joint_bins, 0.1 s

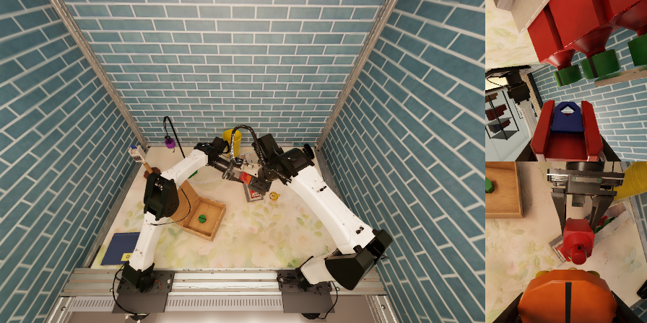R joints 32 87 96 -71 1 -38, 303 -119 269, 41 25 -88, 87 -38 30, 78. L joints -28 139 126 -60 69 -88, 379 -73 170, -34 -88 -35, 82 -45 34, 46. Camera -58 -60 801, 64 -1 -77, -1 -100 1

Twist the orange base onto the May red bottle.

128 128 127 129 128 128 177 128 128 128 128 128 128 95
